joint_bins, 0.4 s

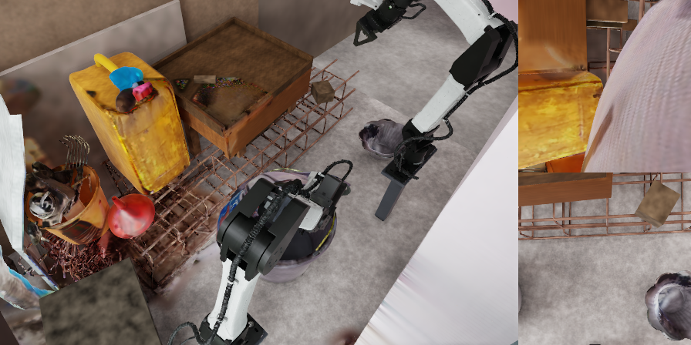R joints -13 78 98 -83 -6 -12, 279 -443 632, 46 1 -89, 2 -100 0, 94. L joints -83 111 57 -2 -59 32, 191 19 402, 89 -19 -42, -44 -4 -90, 22. Camera -176 461 1188, 44 -44 -78, -71 -71 0

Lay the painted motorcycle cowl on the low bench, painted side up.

128 128 128 128 128 128 255 128 127 128 127 129 129 0
